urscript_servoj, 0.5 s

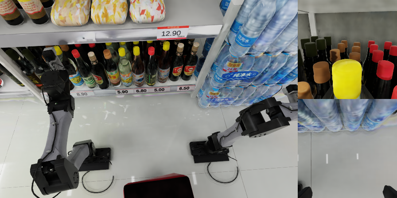R joints -85 92 93 -88 -27 -84, 103 -591 88, 46 1 -89, -1 -100 -2, 92. L joints 8 55 44 18 -1 0, 359 365 248, 98 16 12, 16 -99 0, 31. Camera -168 22 787, 47 -3 -88, -7 -100 0
servoj([-1.4895, 1.6123, 1.6159, -1.5278, -0.4671, -1.4623]) # right
rq_move(0) # right
servoj([0.1319, 0.9569, 0.7697, 0.3185, -0.0236, -0.0085]) # left
rq_move(169) # left

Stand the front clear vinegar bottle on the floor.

servoj([0.1555, 0.8119, 0.7291, 0.2625, 0.0024, -0.0116]) # left
rq_move(255) # left
